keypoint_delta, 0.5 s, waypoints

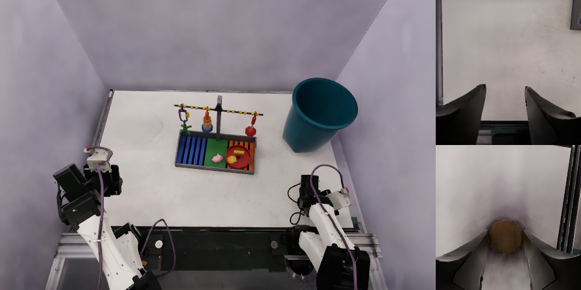R 445 968 253, 75 65 11, 15 0 -99, 42. L -345 784 301, 1 65 76, 100 0 0, 47. Camera 987, 2 87 49, 100 -2 0

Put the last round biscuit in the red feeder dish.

R500468501506500457494500539 L500499500495501500504501499
